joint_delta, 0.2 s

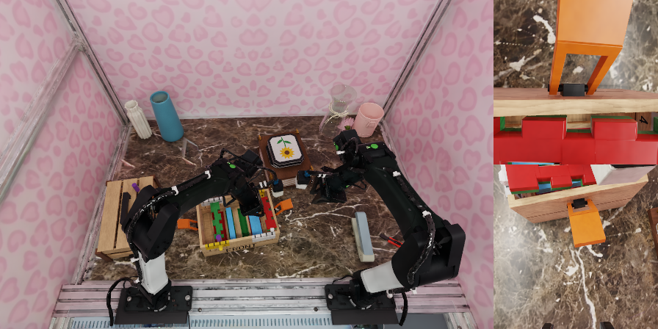R joints 11 85 76 -76 -27 -77, 247 -174 188, -1 47 -88, 100 0 -1, 29. L joints -42 107 80 -51 26 32, 241 -11 98, -15 -45 -88, -95 -18 25, 19. Camera -136 20 940, 55 1 -83, -1 -100 -2

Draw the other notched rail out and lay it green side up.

R500500500500500500501 L500500500500501500481
